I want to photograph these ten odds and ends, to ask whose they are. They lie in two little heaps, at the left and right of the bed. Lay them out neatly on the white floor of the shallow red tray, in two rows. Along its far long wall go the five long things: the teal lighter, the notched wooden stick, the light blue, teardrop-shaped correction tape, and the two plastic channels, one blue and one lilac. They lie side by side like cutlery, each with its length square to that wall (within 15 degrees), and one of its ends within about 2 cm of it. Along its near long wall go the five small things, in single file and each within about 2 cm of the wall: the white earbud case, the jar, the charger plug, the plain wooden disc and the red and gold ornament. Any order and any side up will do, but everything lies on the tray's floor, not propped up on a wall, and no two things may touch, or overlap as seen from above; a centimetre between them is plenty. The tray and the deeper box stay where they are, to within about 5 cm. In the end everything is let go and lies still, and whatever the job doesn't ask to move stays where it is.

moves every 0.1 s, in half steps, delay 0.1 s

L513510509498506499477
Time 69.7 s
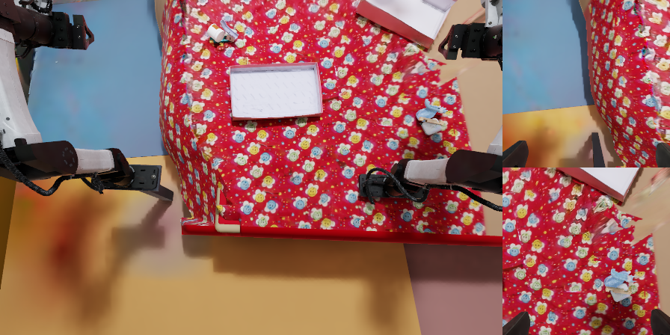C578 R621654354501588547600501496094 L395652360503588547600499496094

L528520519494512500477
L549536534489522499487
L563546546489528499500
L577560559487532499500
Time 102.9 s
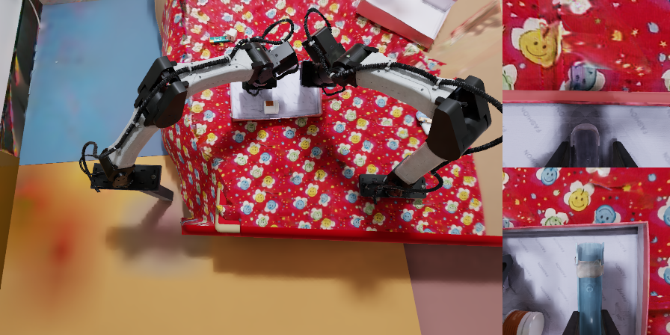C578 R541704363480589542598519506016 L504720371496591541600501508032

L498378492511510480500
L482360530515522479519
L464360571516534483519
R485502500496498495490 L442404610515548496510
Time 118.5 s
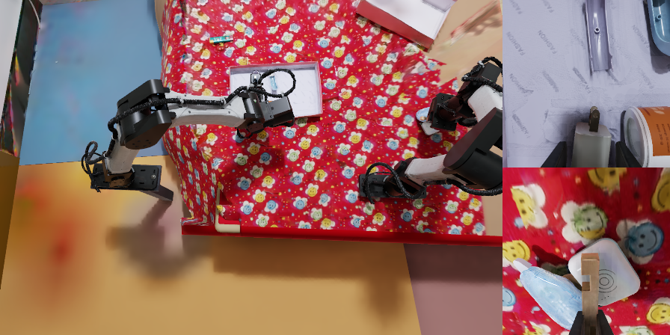C578 R640721337510598515477517404009 L502720344501585553600499501036

R483430499533492478492 L497408503503502480500
R469422501538484474492 L494378508504506476500
R432434511533462478492 L476366538496522480500
R407452518524446481492 L454376565488538493500
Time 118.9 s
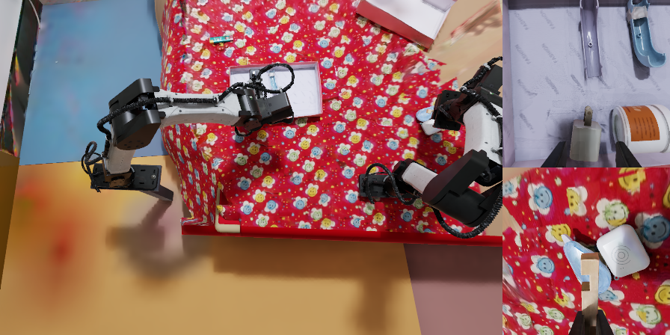C578 R637708338521591536486539409009 L503711345507583555600492499036

R388482522506432486492 L433426592477554509500
R386500522496428487492 L426468598471566521500
R391508521489428484492 L441492584470582517500
R396506521486428481492 L458494570470592511500
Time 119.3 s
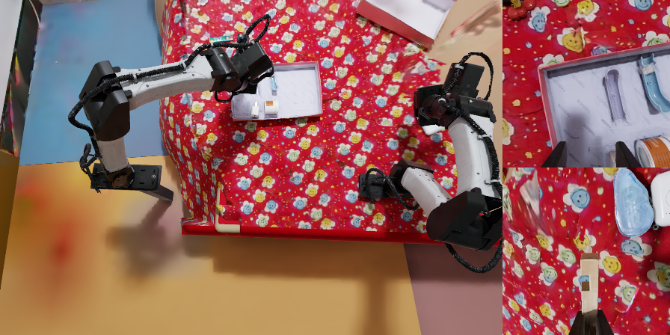C578 R617703342509587548521545413009 L492701362511588546599497483036

R399500527486428479492 L468502563474598503500
R400488535490428478492 L472508562477602498500
R396482542493428477492 L472516562483602490500
R391482542495428474492 L470516563487602483500
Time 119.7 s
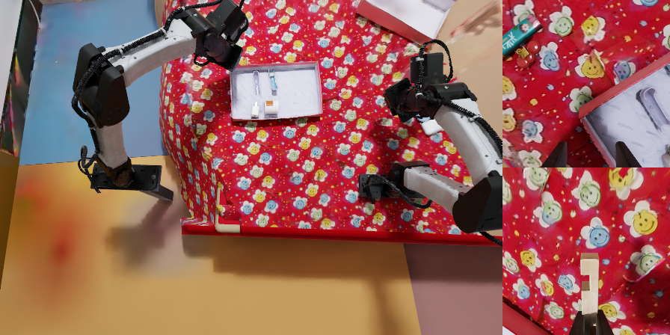C578 R598706345497592539557534425009 L483702378520594529586498449036

R382484544495426474492 L471510565495602474500
R376486546496426472492 L472504570503600466500
R370488546499430473492 L473506572509594460500
R366488547503432474492 L475510572513588457500
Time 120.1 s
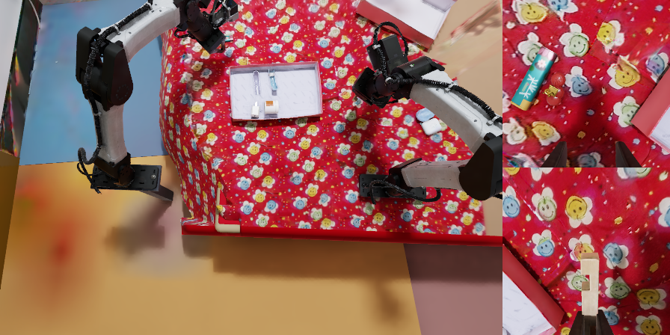C578 R577705351492595531585523452009 L473706393534593515559492419036

R367490544506438477492 L480518562513574459500
R371490545509442479492 L488520551514564461500
R381494542510450483492 L495520535510546468500
R391500540510458485492 L499518527505530474500
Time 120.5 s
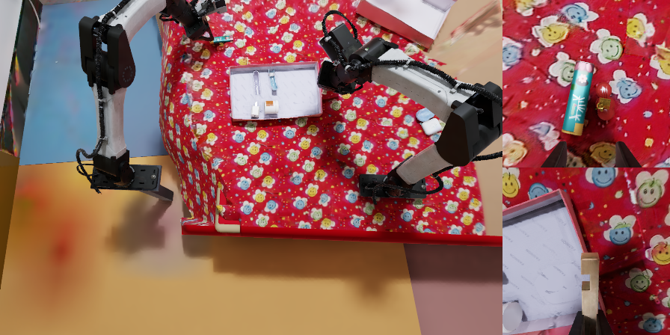C578 R553704358490595529597516482009 L466712406548587508532492406036

R408510535508466485492 L504512515502518477500
R418516532506472486492 L506506513498512480500
R435520527505478488492 L506498507499508482500
R445522524505484490492 L509490504499506482500
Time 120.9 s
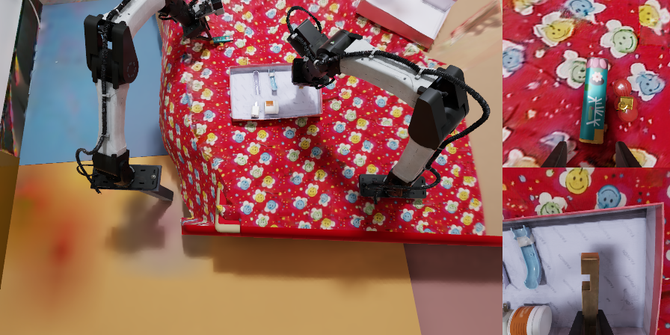C578 R536706362489595529599512500009 L464717410551586506524493403036

R461522517504488491492 L509486495497506482500
R470520517504490493492 L509486495497506482500
R483512513504494493492 L509486495498506484500
R491506513505496495492 L509486495498506484500
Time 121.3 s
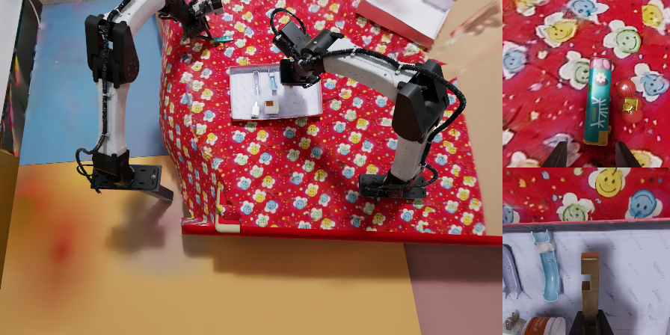C578 R529709364489595528599510504009 L465717410552585506523493403036

R495502512505496495492 L507488496498504486500
R497502511505496496492 L507490496497504488500
R496502509505496495492 L509492495497502490500
R496504509505496495492 L507496496498502494500
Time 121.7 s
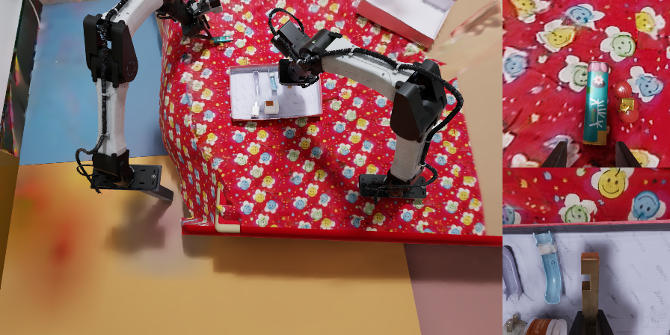C578 R529709364489595528599510505009 L465716410556583505522491403036

R496502509505496496492 L506498498
R499502504
hold
hold
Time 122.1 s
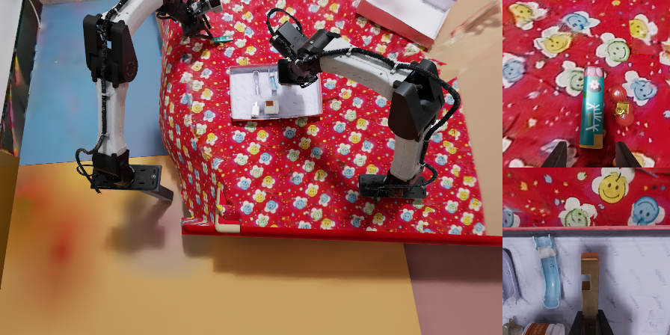C578 R529710365491595530600507506009 L465715410558581504521490403036

hold
hold
R498514501498500499492 L499516498499500502500
R499530502495498495492 L501528498495502504500
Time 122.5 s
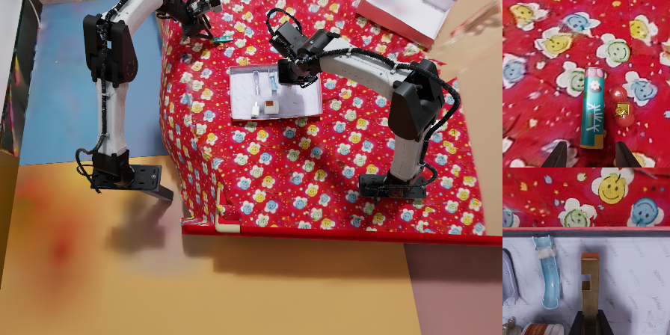C578 R529710365491595530600507507009 L466715410558581504521490403036

R497540505494498493492 L503538495495502504500
R498542507494498493492 L505540495493502504500
R496524507 L503526495
R493514512498500499492 L503520497
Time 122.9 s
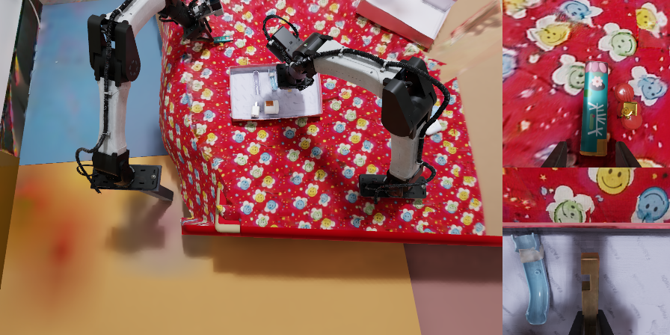C578 R529716365496596526600502508009 L465720410557582501521487403036

R494510514 L503514497
R495512512 L503512497
R500516508498502499492 L505516496499502502500
R501518510 L507520496
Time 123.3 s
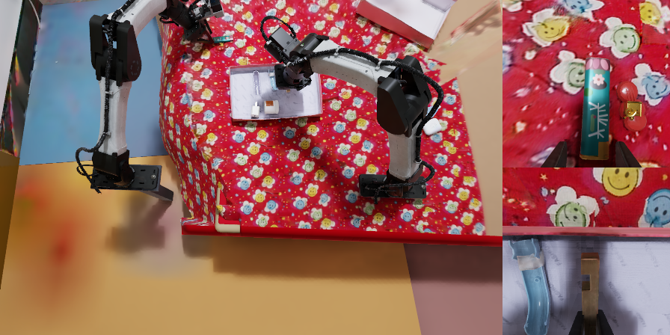C578 R528718366496597525600502509009 L465722410557582501521486403036

R501516510 L507518496
R501514510498504499492 L508512498
R499510513 L506502498
R499508513 L508500500
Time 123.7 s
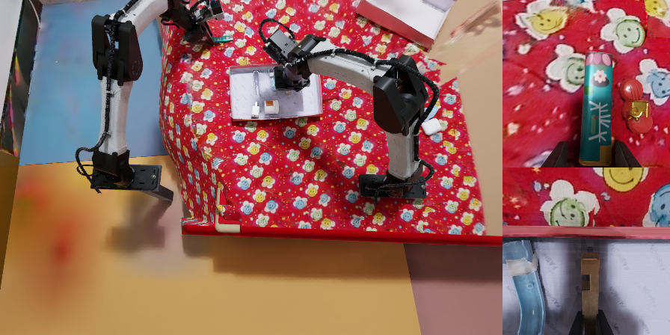C578 R528720366498597524600500509009 L465724410557582499521485403036

R501504510 L508500500
R501500510 L508500500
R501500510 L506500500
R501500510
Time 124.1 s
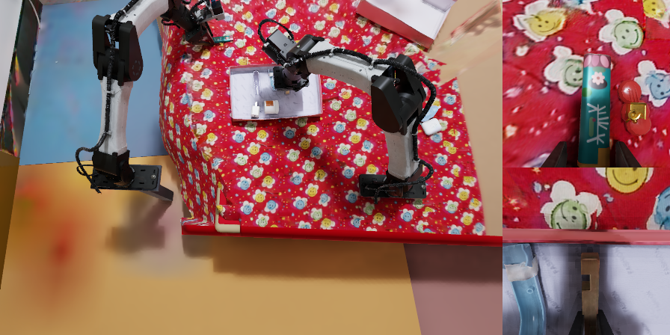C578 R528721366498597524600500509009 L466724409557582499520485403036

R501500510
R500500506
R499500504
R501500504
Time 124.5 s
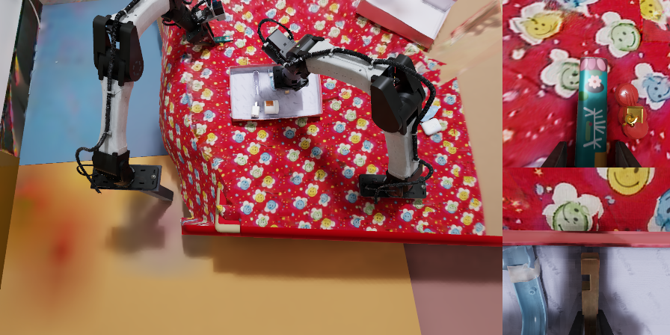C578 R528721366498597524600500509009 L467724409557582499520485403036

hold
hold
hold
hold
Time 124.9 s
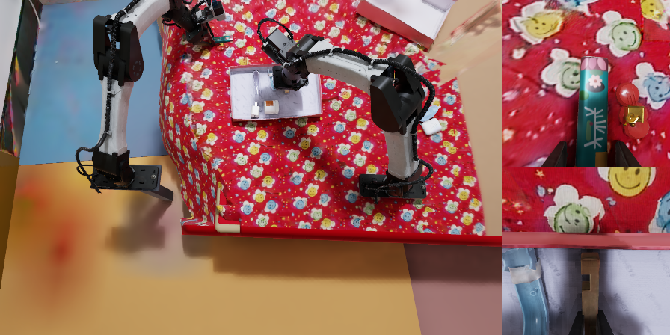C578 R528721366498597524600500509009 L466724409556583499520485403036

hold
hold
hold
hold
R500500500500500500514 L499498498500500500464
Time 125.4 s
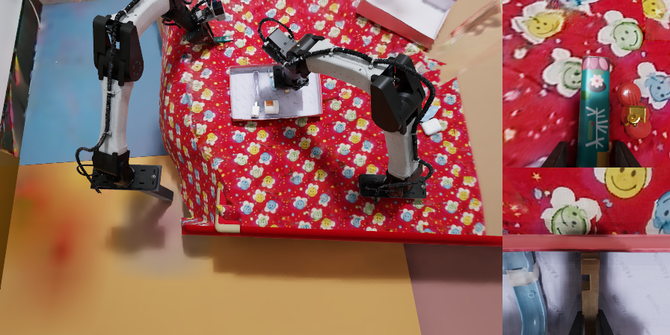C578 R528721367498597524600500508009 L466724409556583499520486403036

R500500500500500500513 L499498498500500500464
R500500500500500500511 L500498500498500501479
L499498498498500501479
L499498498498500499479
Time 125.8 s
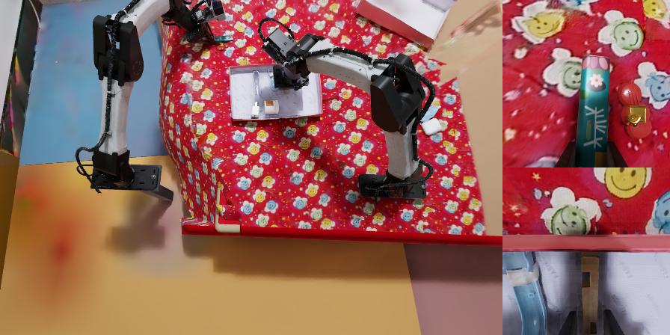C578 R528721367498597524600500508021 L466724410556583499520486403022

hold
R500488500501500504500 L500486500501500498490
R500476500504500505500 L500476500503500497490
R500454500507500509500 L500454500507500496490
R501432498510500512500 L500432500511500495490
R519402493515496515500 L501396498514490498490
R538378487518492518500 L503360495519480501490
R588398473513482509540 L514344475517458510490
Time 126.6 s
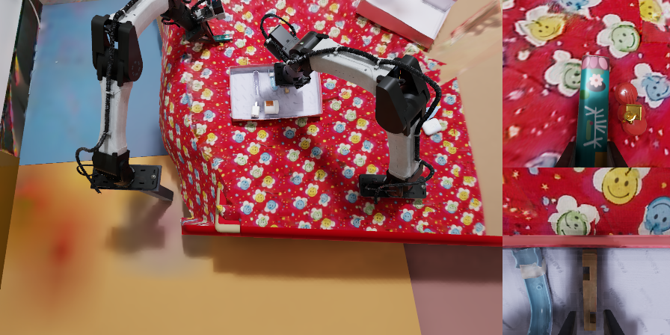C578 R529715367495596527600504507021 L466721409556583501521487403022

R626432462506472500540 L527346457513438517490
R649476453499460490540 L541386438505422519490
R650498449497452488520 L543424434501412518490
R641504449499442490510 L532462437502402514490
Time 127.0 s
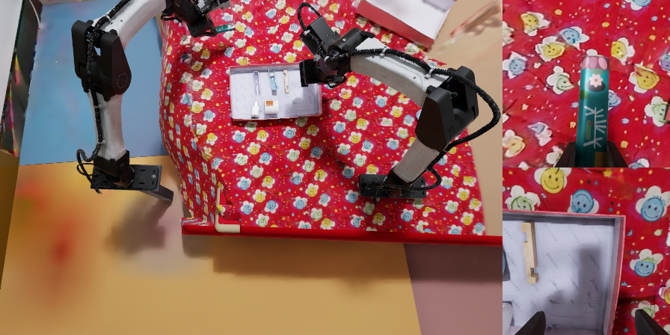C578 R550706362495596528599501514075 L472702400545588516543495410022

R637502448502438493500 L522478446505396511490
R634500451507436496500 L517476451515392502490
R632500454512436499500 L519462459525392493490
R630504454516440498500 L521454459535392484490
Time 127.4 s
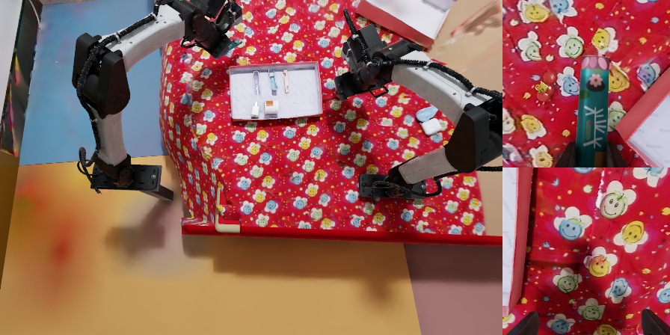C578 R577708355496597524594495533080 L479704385525593528575499434022

R629506455520444496500 L526448461543394475490
R627508455523452491500 L529454456548396465490
R627508457524458489500 L531462449551398460490
R626510460521466488500 L529476450551410459490
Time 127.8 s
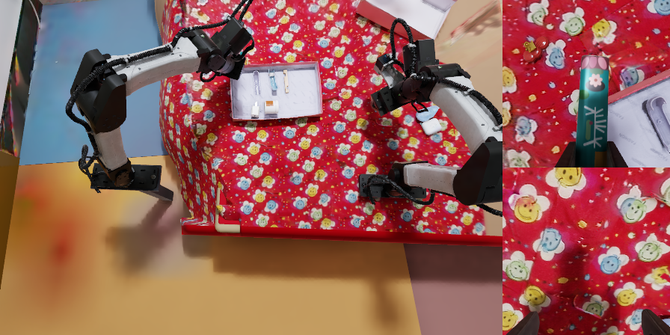C578 R603709347497596529589489545080 L485705372512587547595504469022

R623512465519472486500 L527482455549420459490
R612514468511478488500 L516492470541440468490
R601516473508484491500 L510502483531456477490
R581522479503486497500 L503512495523472487490
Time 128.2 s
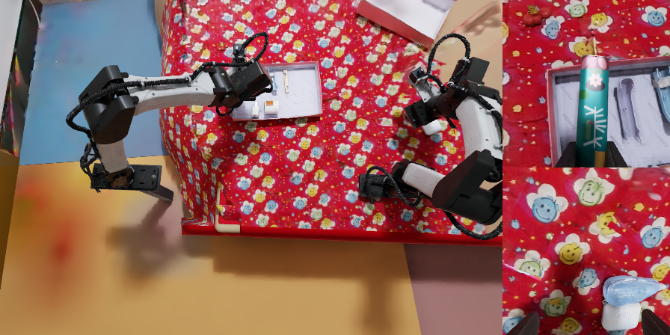C578 R628711340504595532588482543080 L492706360507578563600494496022

R570530484499490502500 L497526497516482498490
R554530491496492507500 L492522500513486501490
R548522499498498509500 L491510505510488499490
R536510510504498507500 L490500507512490499490
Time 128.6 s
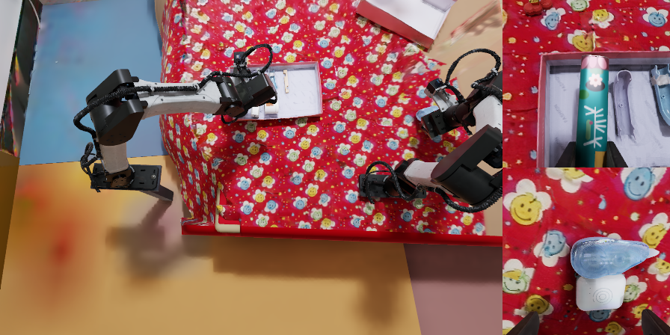C578 R641717333503597524591487540080 L494710358505575566600492501022

R527506515506500507500 L488498510512490499490
R511500516507496504500 L488498510512490499490
R501496516509494504500 L488498508510492499490
R495490518511492501500 L490498507508494500490
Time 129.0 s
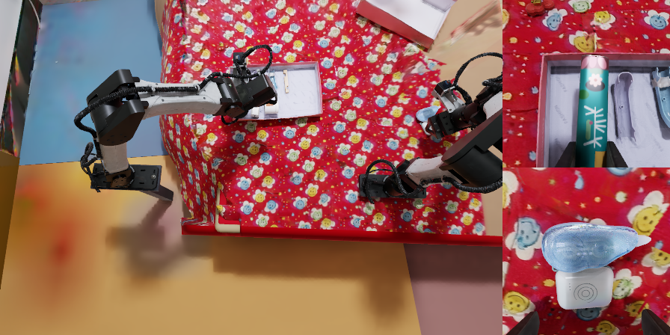C578 R646720333501598520592491537080 L493710359504574567600492503022

R494490516511492501500 L495496505506496500490
R494490516511492501500 L499494504
R494490516511492501500 L501496502
R496492514511494501500
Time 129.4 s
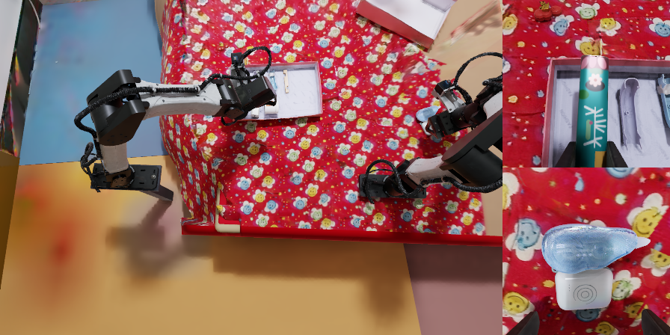C578 R646720333500598521592491538080 L492710360502572569600492505022

R497492511508496500500
R498494507506498498500
R499494502
R500496500
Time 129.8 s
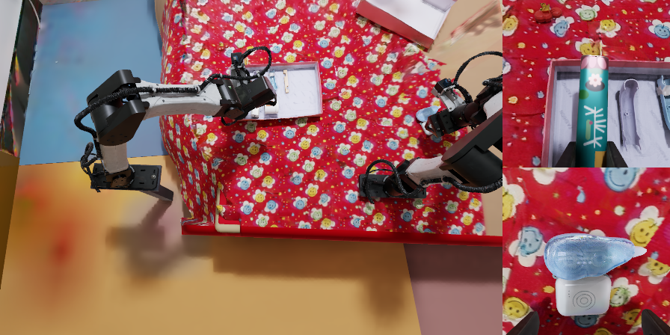C578 R645719335499597525591491540080 L492709360502572570599492505022

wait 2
R497502497
R497502497
R497502497
R497504497
R497504497
R497504497
R497504497
R499504496
R499504496
R499504496
R497504497
R499504496
hold
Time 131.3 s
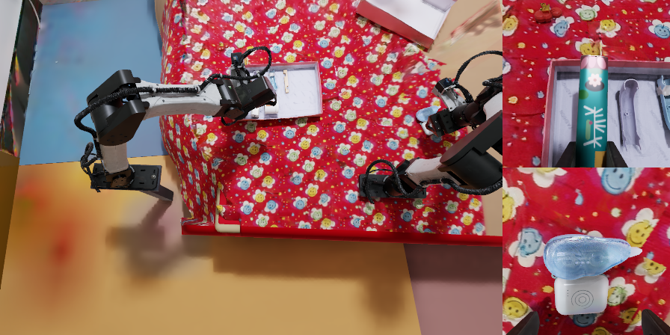C578 R645719335500597526591489540080 L492709360502572570599492505022

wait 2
R499514498495502505500 L501514498498496501490
R498526499491504511500 L502528499496494499490
R498536499487504514500 L502538501496492501490
R498538501485504515500 L503544503495492504490
R501528504489504512500 L505538505497494503490
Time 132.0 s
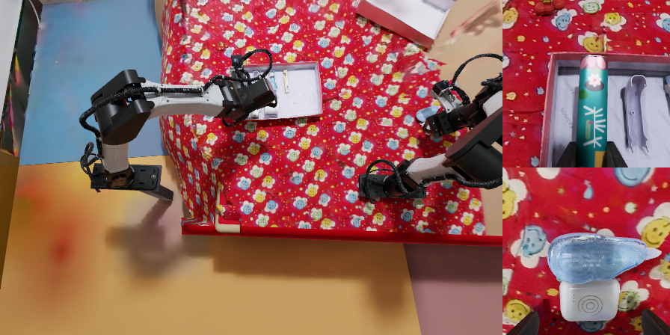C578 R644723334495598521592496540080 L492713359500573569599493507022

R506522507490504509500 L507530509497496503490
R509516510493504506500 L507522509
R512514511493502506500 L507518510499496502490
R512510513495502505500 L505516511
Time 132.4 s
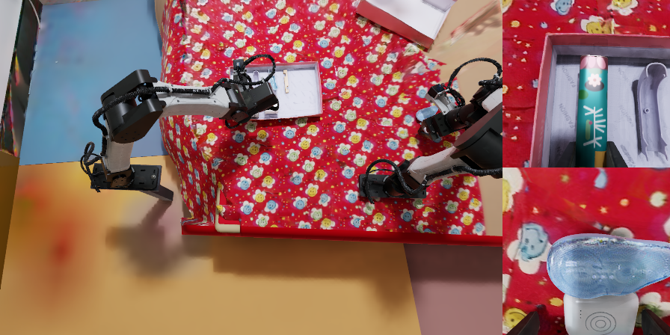C578 R643727333490598515592503539080 L492719359497574567600496509022

R512508513 L505514511
R510502512 L500510508
R510498512 L502504508
R509498510 L502504508
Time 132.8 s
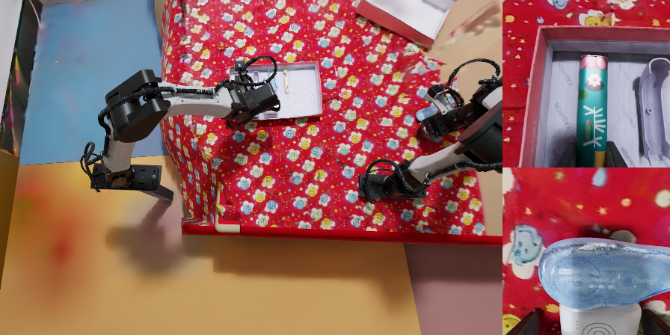C578 R644729333488598513592506539080 L492720360496574567600497509021

R509498510 L502504508
R509498510 L502504508
R507498509 L502502508
R504498505 L504502507
L504498505
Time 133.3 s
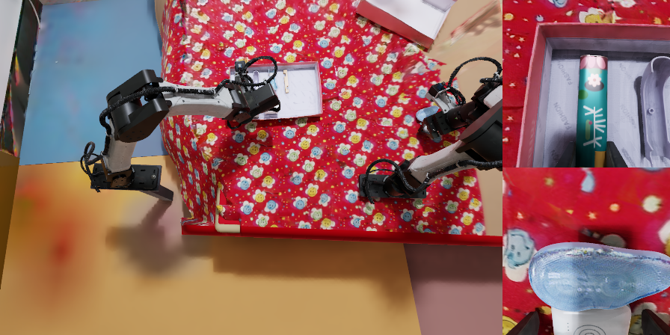C578 R645729334489598514592505539080 L492721360496574567600498509021

L504498505
L501498504
hold
hold
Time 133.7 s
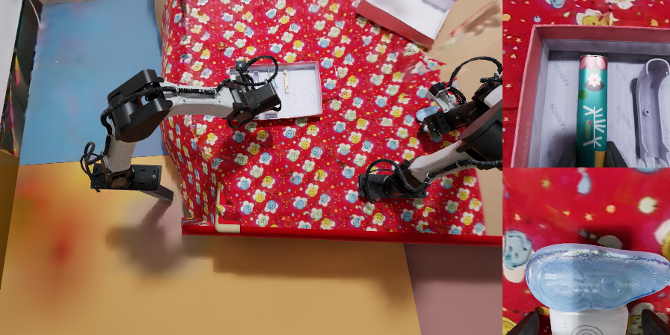C578 R645729335489598514592505539080 L493721360496574567599497510021

hold
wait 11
R498500499498500501460 L500500500500500500514
R498498499498500501460 L500500500500500500512
R499500498498500501460 L500500500500500500510
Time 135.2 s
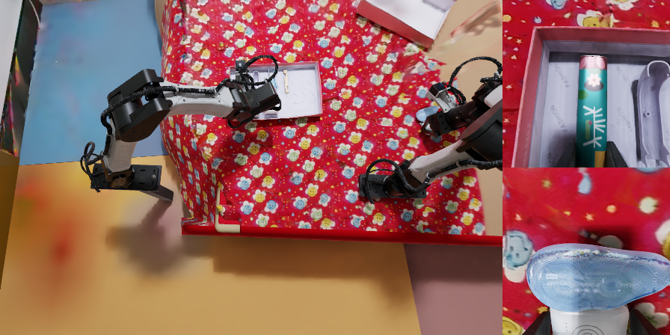C578 R645729335488598513592506539057 L493721360496574567599497510027

R502500499500500500460
R502500499500500500460
R500498500500500500460
R501486502505500495490 L498488501
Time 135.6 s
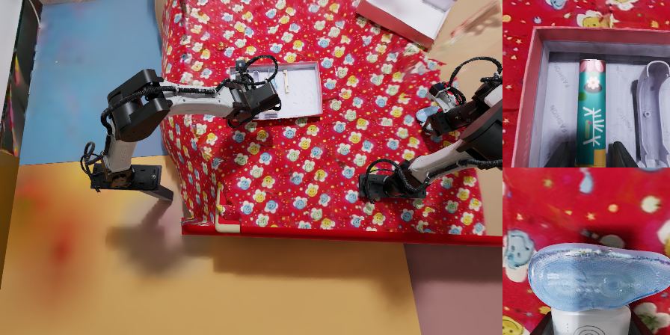C578 R645729334488598513592506538053 L493721360496574567599497510032

R501476502510500491490 L500478500501500496500
R502454501516500485490 L498456499504500491500
R502436499523500477490 L498436499506500486500
R487418498532502472490 L492404509502508487500
R471412494537502469490 L487376518501516489500
